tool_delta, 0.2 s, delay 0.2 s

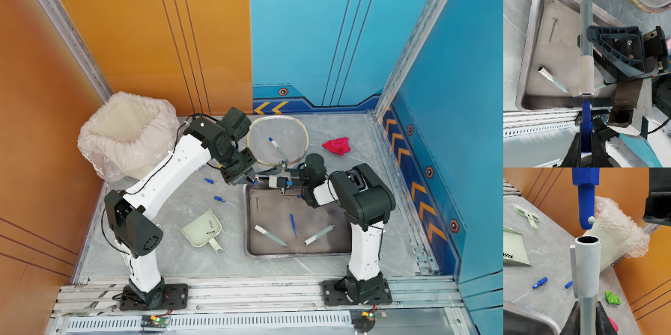R 5 761 462, -100 1 6, 4 -67 75, 14. L -12 674 396, 48 88 -4, 80 -42 44, 10. Camera 912, -2 84 55, 100 2 0

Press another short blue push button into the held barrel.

R500500500500500500486 L504499502500500500490
